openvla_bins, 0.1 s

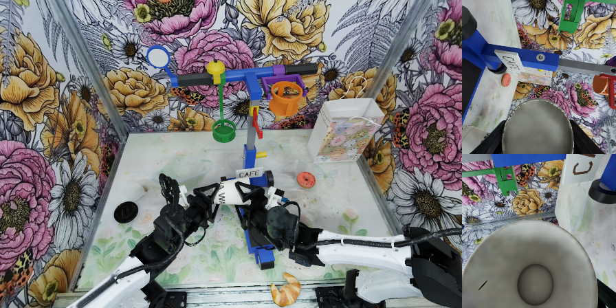R 24 129 717, -61 -50 62, 0 78 63, 94. L -44 122 714, 59 -51 62, -1 -77 -63, 64. Camera 860, 0 -64 -77

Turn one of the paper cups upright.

128 128 128 128 128 128 255 129 129 128 128 128 128 169
